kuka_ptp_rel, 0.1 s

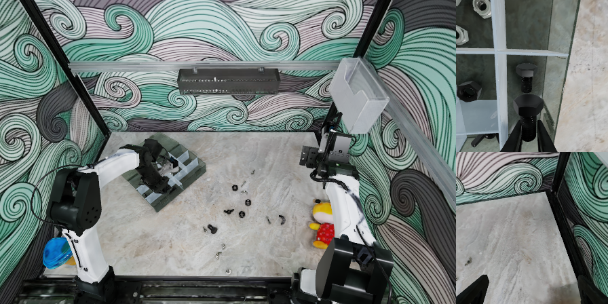R joints -14 78 66 -27 -3 -2, 400 -400 245, 76 -15 -64, -20 -98 0, 92. L joints -13 113 83 -57 9 24, 361 193 64, 1 -18 -98, -62 -77 13, 15. Camera -109 -85 866, 64 1 -76, 1 -100 -1

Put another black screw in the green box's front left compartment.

L: PTP_REL {A1 -0.03, A2 0.15, A3 -0.12, A4 0.25, A5 0.00, A6 -0.02}
L: GRIP(0.0)
